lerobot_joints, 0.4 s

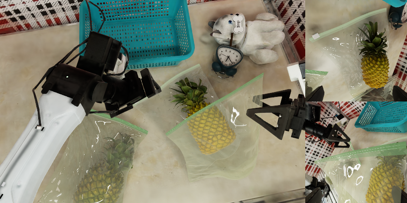R joints -24 71 56 -54 -69 -21, 280 -257 241, 51 80 -32, 45 -57 -69, 95. L joints -32 119 111 -59 26 -43, 377 -14 170, 6 -56 -83, 9 -82 56, 95. Camera 156 -4 754, 33 -5 -94, -19 -98 -1
{"right_j1.pos": -24.1, "right_j2.pos": 70.9, "right_j3.pos": 55.7, "right_j4.pos": -53.8, "right_j5.pos": -69.1, "right_j6.pos": -21.1, "right_grip.pos": 100, "left_j1.pos": -31.9, "left_j2.pos": 119.2, "left_j3.pos": 110.8, "left_j4.pos": -58.8, "left_j5.pos": 26.3, "left_j6.pos": -43.4, "left_grip.pos": 100}

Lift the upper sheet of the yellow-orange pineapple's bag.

{"right_j1.pos": -24.1, "right_j2.pos": 70.1, "right_j3.pos": 56.6, "right_j4.pos": -57.8, "right_j5.pos": -71.8, "right_j6.pos": -24.0, "right_grip.pos": 100, "left_j1.pos": -37.4, "left_j2.pos": 128.0, "left_j3.pos": 119.1, "left_j4.pos": -57.7, "left_j5.pos": 26.9, "left_j6.pos": -50.1, "left_grip.pos": 100}
